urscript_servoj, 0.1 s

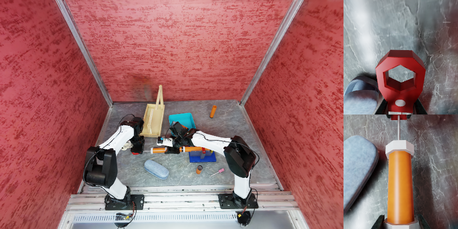R joints 46 111 79 -28 -26 -37, 268 84 84, -1 62 -78, 100 2 0, 36. L joints -10 93 66 -65 5 -101, 265 242 79, -5 -8 -100, 100 1 -6, 26. Camera -116 51 888, 64 0 -77, -1 -100 0
servoj([0.8047, 1.9430, 1.3765, -0.4882, -0.4624, -0.6526]) # right
rq_move(157) # right
servoj([-0.1716, 1.6227, 1.1554, -1.1387, 0.0860, -1.7668]) # left
rq_move(185) # left

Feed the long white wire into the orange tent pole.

rq_move(255) # right
servoj([-0.2065, 1.6496, 1.1619, -1.1123, 0.1101, -1.7946]) # left
rq_move(255) # left
